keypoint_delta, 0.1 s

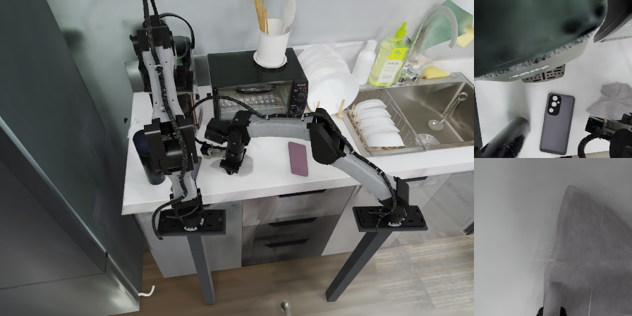R -25 887 679, -14 99 5, 31 -1 95, 8. L -190 587 749, -1 90 44, 100 0 1, 93. Camera 902, 0 77 64, 100 0 0

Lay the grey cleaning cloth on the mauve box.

R511470504500499507499499497 L500500500
